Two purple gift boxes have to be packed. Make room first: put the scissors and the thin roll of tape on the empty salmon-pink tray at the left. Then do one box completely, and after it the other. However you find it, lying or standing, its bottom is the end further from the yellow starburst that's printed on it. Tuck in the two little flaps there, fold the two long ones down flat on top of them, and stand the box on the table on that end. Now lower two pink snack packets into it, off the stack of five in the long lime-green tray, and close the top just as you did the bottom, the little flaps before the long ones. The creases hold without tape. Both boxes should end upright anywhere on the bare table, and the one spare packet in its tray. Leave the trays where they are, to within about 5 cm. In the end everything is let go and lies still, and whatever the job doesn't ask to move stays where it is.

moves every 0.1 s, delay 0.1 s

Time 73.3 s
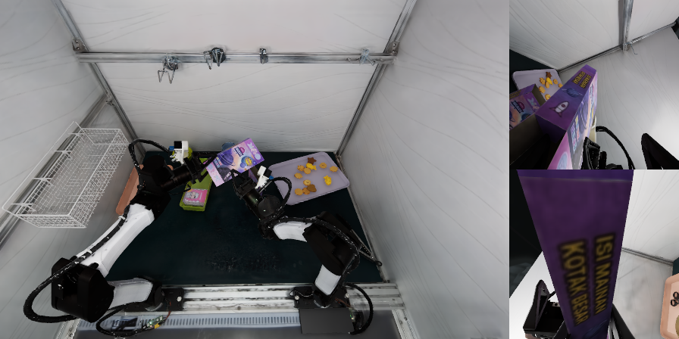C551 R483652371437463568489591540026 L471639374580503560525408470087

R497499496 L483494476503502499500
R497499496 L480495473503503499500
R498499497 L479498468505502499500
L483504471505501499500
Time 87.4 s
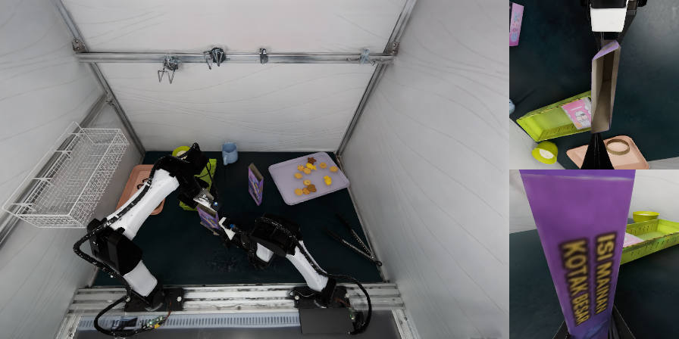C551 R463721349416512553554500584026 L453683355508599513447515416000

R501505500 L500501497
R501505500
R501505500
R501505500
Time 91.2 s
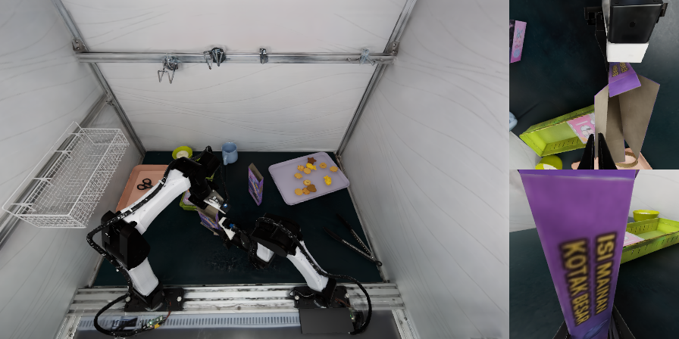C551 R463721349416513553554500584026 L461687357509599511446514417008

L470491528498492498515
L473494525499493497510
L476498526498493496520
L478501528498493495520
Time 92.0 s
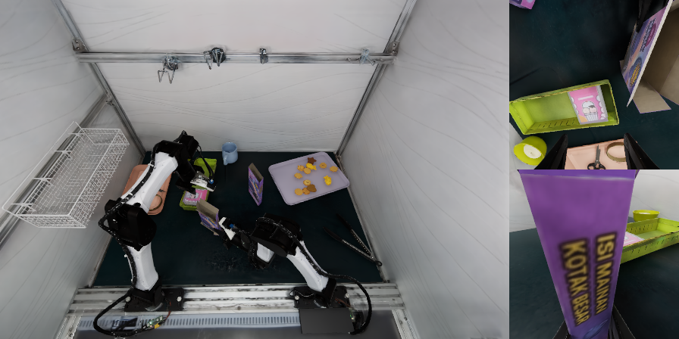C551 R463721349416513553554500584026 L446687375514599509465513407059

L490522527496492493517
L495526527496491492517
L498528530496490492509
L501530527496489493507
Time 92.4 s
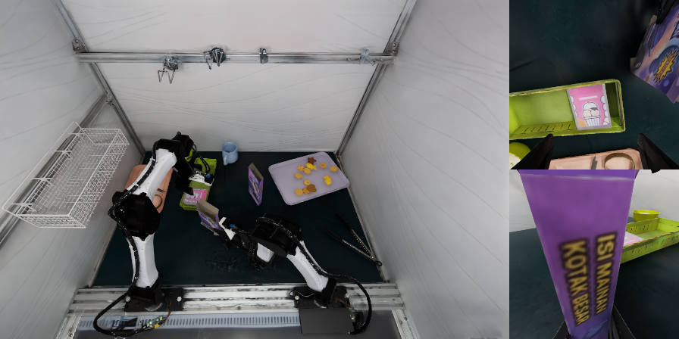C551 R463721349416513553554500584026 L442695382519598503474508404080

L504527521496490494507
L506522515497491495500
L506516513499492496500
L504513513500493496500
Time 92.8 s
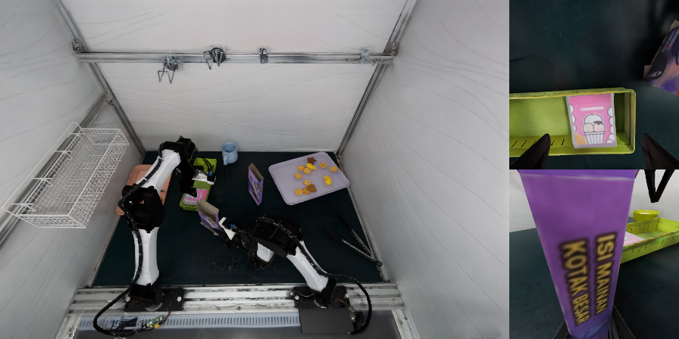C551 R463721349416513553554500584026 L443705387523597498484502401087

L503510511500495497500
L502510508499496498500
L500511506498496499500
L500509506499496499500
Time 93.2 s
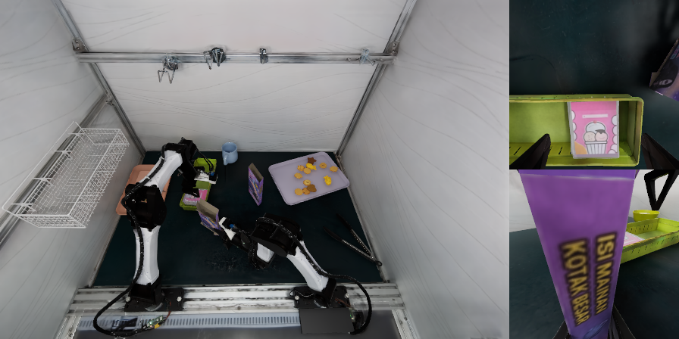C551 R463721349416513553554500584026 L444708388525597497488500401087

L500508506499497499500
L500509506499497499500
L500509506499497499500
L500506506
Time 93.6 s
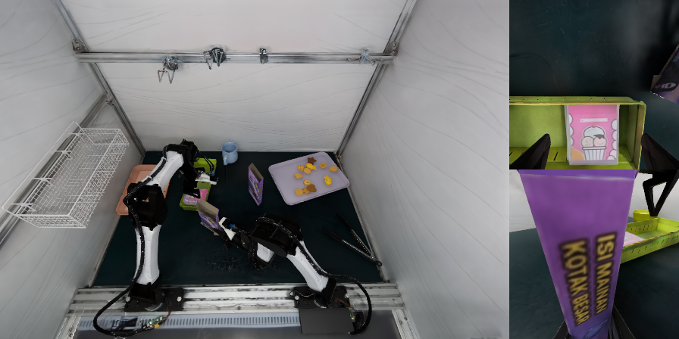C551 R463721349416513553554500584026 L444711388525597495491498400087

L500502506
L500500506
L499500506
L499500506
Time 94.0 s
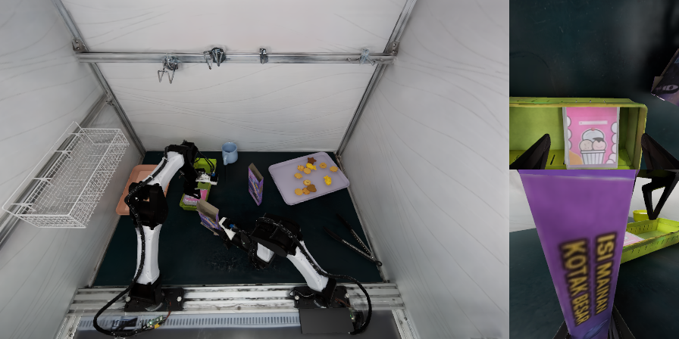C551 R463721349416513553554500584026 L444712388525597495492496400087

L499500505
L499501503
L499501502
hold
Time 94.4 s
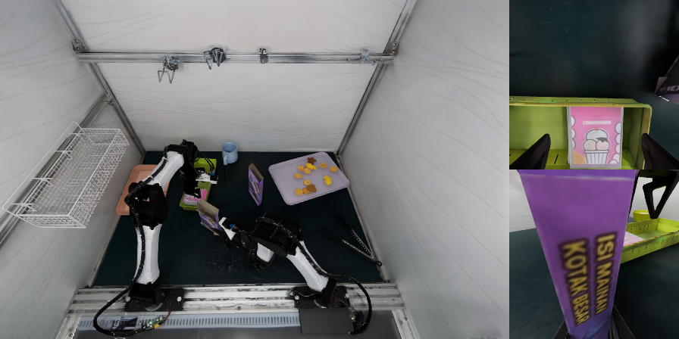C551 R463721349416513553554500584026 L444712389526597496493498400087

hold
hold
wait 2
L502506503502500500500
L503513506504500499500
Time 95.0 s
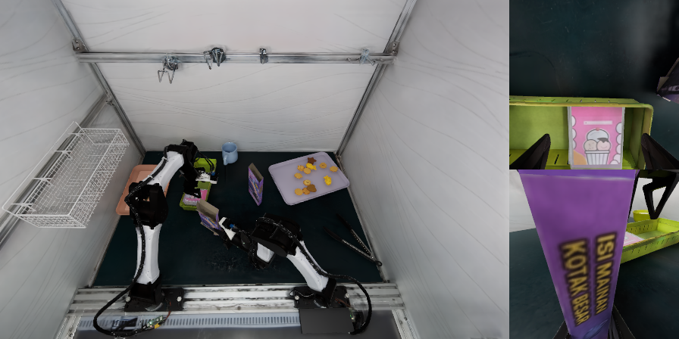C551 R463721349416513553554500584026 L444712390526597496493498400087

L504521504
L503524500501499500500
L503514500
L503511500
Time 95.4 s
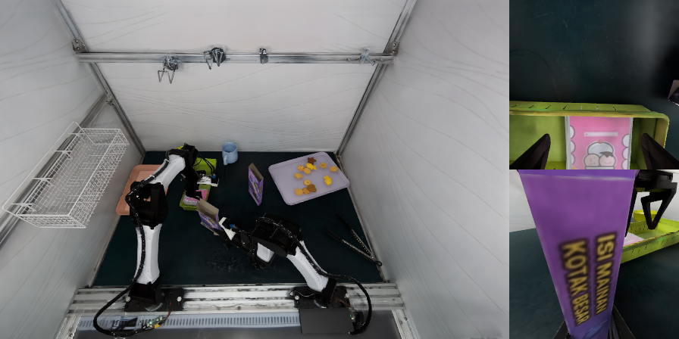C551 R463721349416513553554500584026 L444718390526596497494499400087

L502511498501500500500
L502509496
L502507496500501500500
L502506497
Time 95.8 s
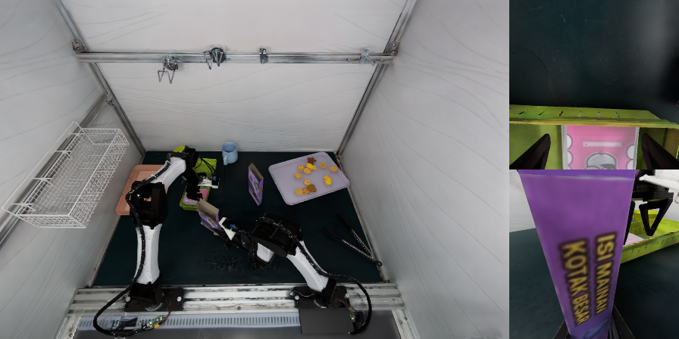C551 R463721349416513553554500584026 L444722390526596498494499400087

L502508496
L502509496
L502510495498501501500
L502510494
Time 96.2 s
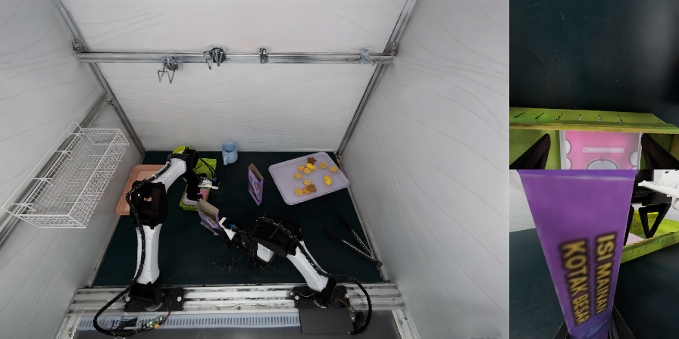C551 R463721349416513553554500584026 L444724390526596498494500400087

L502509493
L502508493
L502507494
L502505494
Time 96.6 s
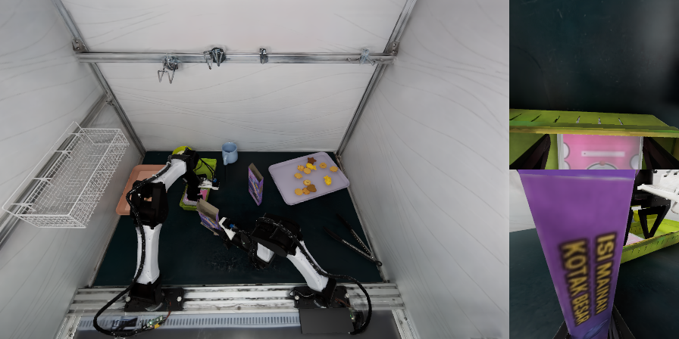C551 R463721349416513553554500584026 L444725390526596498494500400087

L502505494
L502505494
L501504495
L500503497
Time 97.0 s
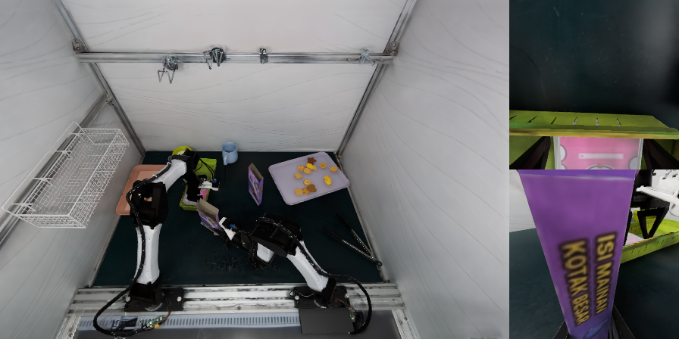C551 R463721349416513553554500584026 L444726389526596497494499400087

L500502498
hold
hold
hold
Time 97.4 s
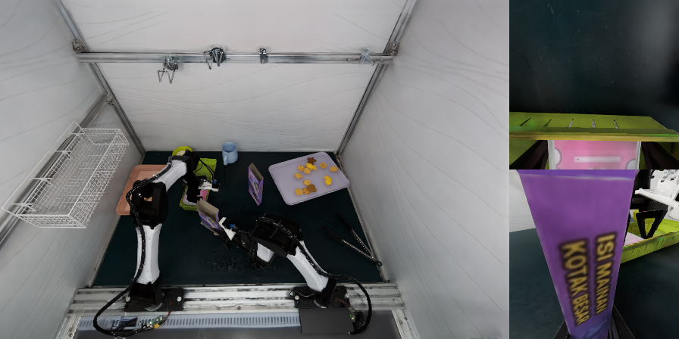C551 R463721349416513553554500584026 L444726389526596496494498400087

hold
L500499500500500500495
L500499500500500500495
L500499500500500500492
L500499500500500500492
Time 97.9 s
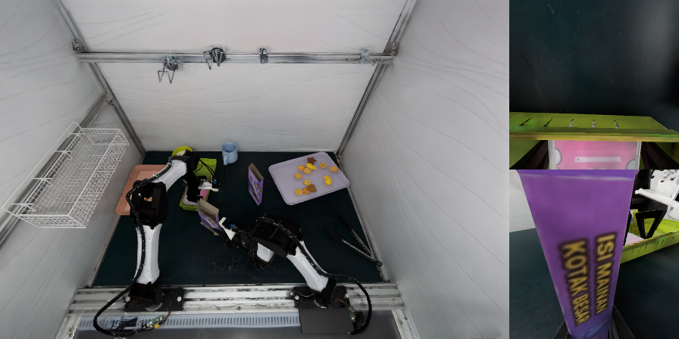C551 R463721349416513553554500584026 L444726389526596496494498400082

L500499500500500500492
L500499500500500500492
L500499500500500500492
L500499500500500500492
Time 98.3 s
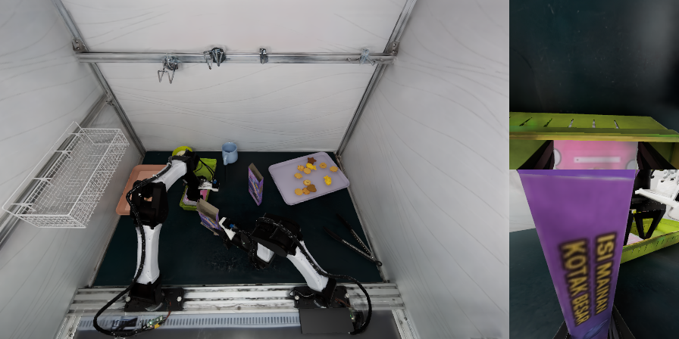C551 R463721349416513553554500584026 L444726389526596496494498400072

L500499500500500500495
L500499500500500500495
L500499500500500500506
hold
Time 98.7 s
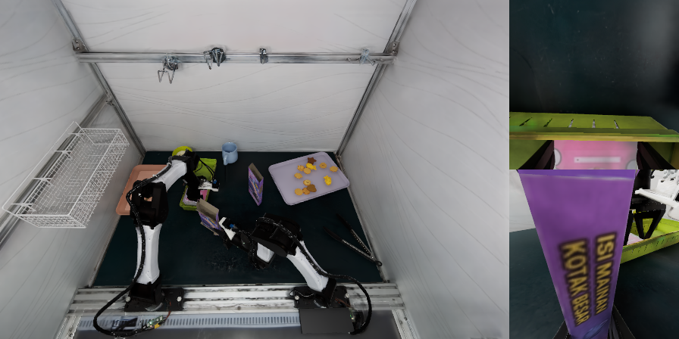C551 R463721349416513553554500584026 L444726389526596496494498400072

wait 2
L499490495498500500500
L498481490495500501500
L500468493497500500500
L502457499500500499500
L508456508505498494500
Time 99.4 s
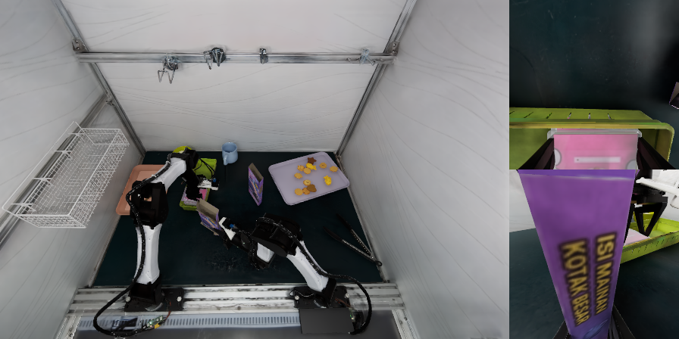C551 R463721349416513553554500584026 L444722388526596494494496400072

L514455516510495490500
L520458520513492485500
L524455525517490482500
L527448527521488479500
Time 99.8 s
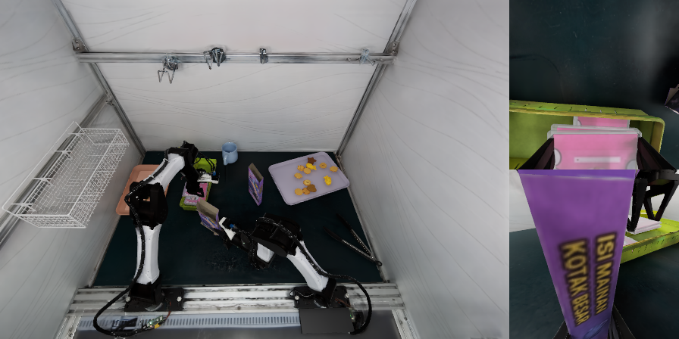C551 R463721349416513553554500584026 L447714392532595501499501400072

L528445526521488478500
L529442524522487477500
L530438524522487476500
L530435519522488475500
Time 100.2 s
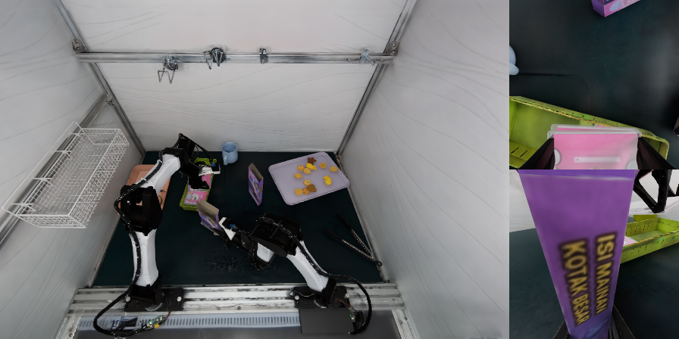C551 R463721349416513553554500584026 L453704397545587519513515402072

L529430517523488474500
L527426512524488474500
L526423507525488474500
L524421502525488473500
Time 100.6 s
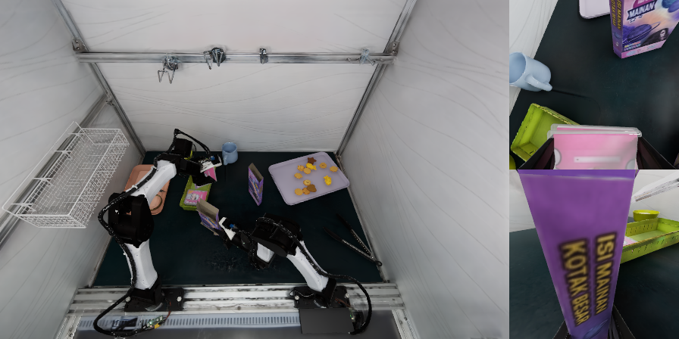C551 R463721349416513553554500584026 L460691398556574538530524408072

L522420497526489473500
L518422492525489472500
L516424487525489472500
L512428482524489472500
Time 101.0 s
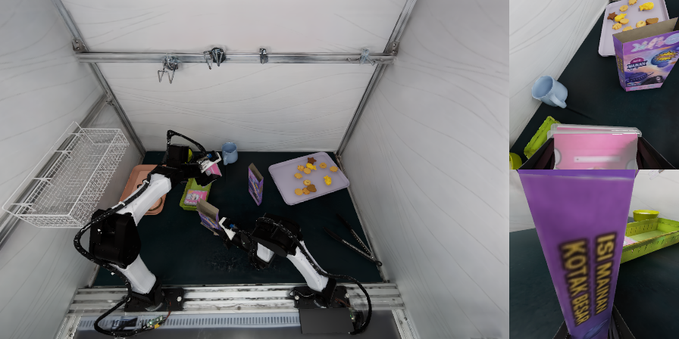C551 R463721349416513553554500584026 L466677393564554555547530417072

L508430479525488472500
L501434476524487471500
L497437474524487471500
L492441471524487470500
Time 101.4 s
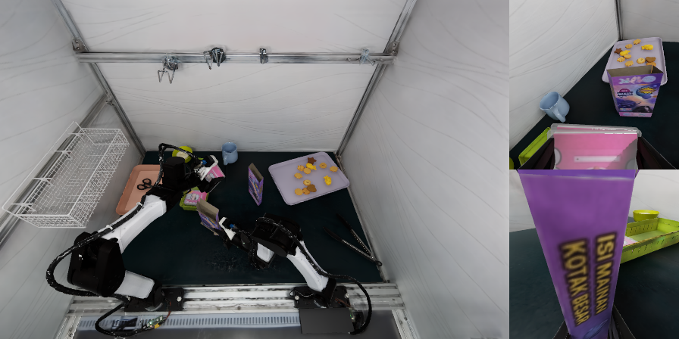C551 R463721349416513553554500584026 L469668383567532567561527425072

L489443468524487469500
L484448465523488468500
L480451463523488468500
L481453473521490474500
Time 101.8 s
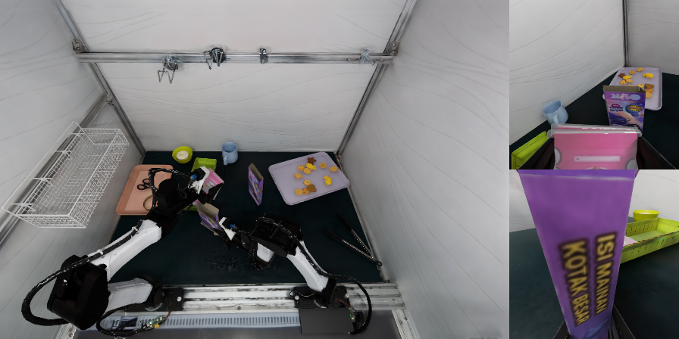C551 R463721349416513553554500584026 L468664371565509575573519434072

L479459472520491475500
L477464469519491475500
L478472468516493477500
L480475470515494479500
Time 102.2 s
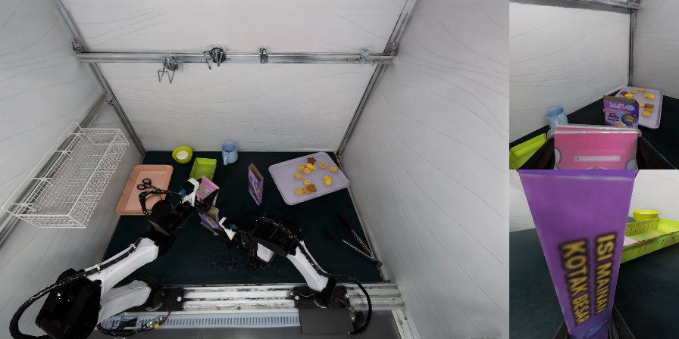C551 R463721349416513553554500584026 L465663362560492580580511441072

L481475474515495481500
L483480477513496484500
L486484484510497488500
L489483491509497491500
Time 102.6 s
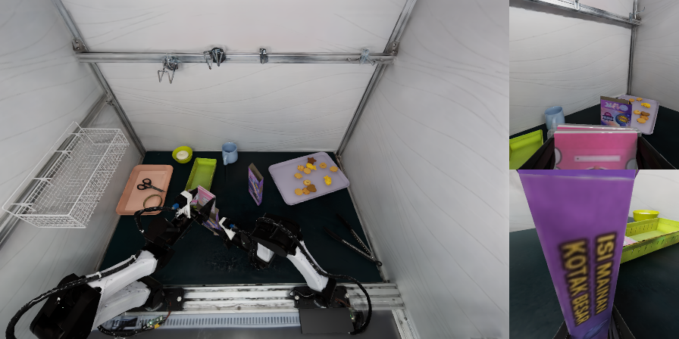C551 R463721349416513553554500584026 L462665355557483581582503443072

L492485494508498493500
L494489496507498495500
L495492496506498496500
L495492496506498496500
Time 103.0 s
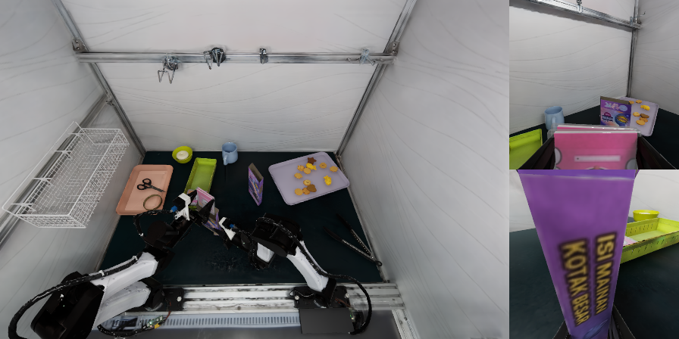C551 R463721349416513553554500584026 L461667355556481581582502443072

L495491496506498496500
L495491497506498496500
L495489497506498496500
L494486496506498496500
